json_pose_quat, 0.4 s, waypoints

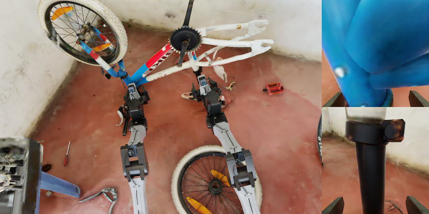R 727 15 165, 96 29 -4, 30 -94 15, 78. L 724 363 108, 97 25 -6, 25 -97 5, 81. Camera -8 1 1117, 52 18 -84, 10 -98 -15
{"right": {"position": [0.727, 0.015, 0.165], "rotation": [0.051, -0.702, -0.160, -0.692], "gripper": 0.078}, "left": {"position": [0.724, 0.363, 0.108], "rotation": [0.067, -0.721, -0.110, -0.681], "gripper": 0.081}}

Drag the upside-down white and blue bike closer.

{"right": {"position": [0.734, 0.018, 0.147], "rotation": [0.047, -0.707, -0.165, -0.686]}, "left": {"position": [0.730, 0.368, 0.109], "rotation": [0.051, -0.724, -0.126, -0.676]}}
